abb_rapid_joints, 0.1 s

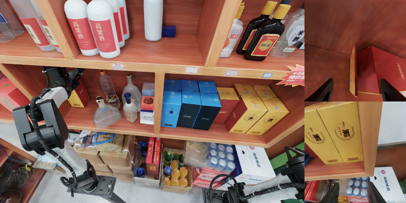R joints -81 95 54 -32 -70 -62, 204 -588 151, 95 5 -32, 0 -99 -16, 45. L joints 28 98 74 5 -1 63, 468 567 268, 82 47 -32, -3 -52 -85, 74. Camera -107 12 734, 68 7 -73, 11 -99 0
T_ROB_R: MoveAbsJ [-81.2,95.0,54.2,-32.1,-70.0,-62.2], vmax, fine, tool0;
T_ROB_R: g_MoveTo 44.7;
T_ROB_L: MoveAbsJ [28.3,97.7,73.9,5.3,-1.3,63.5], vmax, fine, tool0;
T_ROB_L: g_MoveTo 73.8;

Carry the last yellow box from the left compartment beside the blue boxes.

T_ROB_R: g_MoveTo 45.0;
T_ROB_L: MoveAbsJ [31.5,101.4,77.7,7.7,2.7,64.9], vmax, fine, tool0;
T_ROB_L: g_MoveTo 67.4;
